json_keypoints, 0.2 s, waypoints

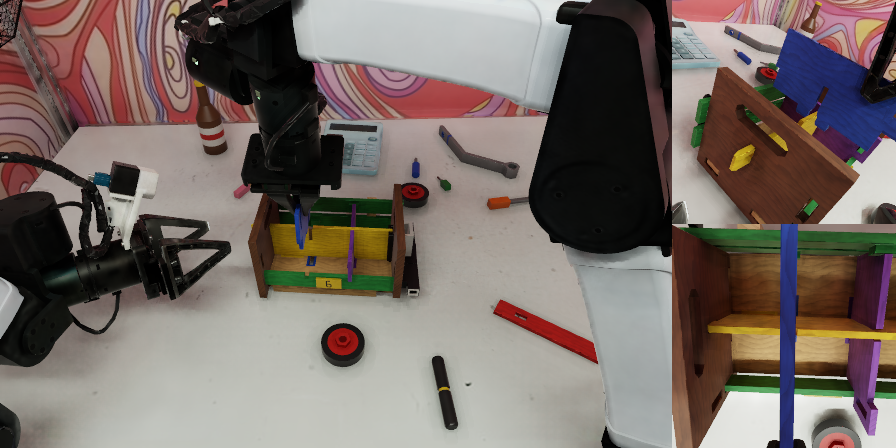R 277 18 152, 22 0 -98, -6 -100 -2, 5. L 268 139 109, 51 -85 -12, -78 -52 34, 87. Camera -127 -34 495, 74 2 -68, 0 -100 -3
{"right": {"points": [250.6, 18.2, 269.0, 277.6, 30.8, 152.1, 276.0, 6.1, 151.7]}, "left": {"points": [206.6, 241.3, 123.4, 226.3, 111.5, 127.4, 310.3, 167.3, 91.1]}}

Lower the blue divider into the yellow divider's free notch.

{"right": {"points": [251.1, 19.7, 264.0, 282.4, 26.9, 147.9, 280.6, 7.0, 147.9]}, "left": {"points": [217.5, 243.0, 121.8, 221.0, 111.4, 122.5, 316.8, 158.5, 103.6]}}
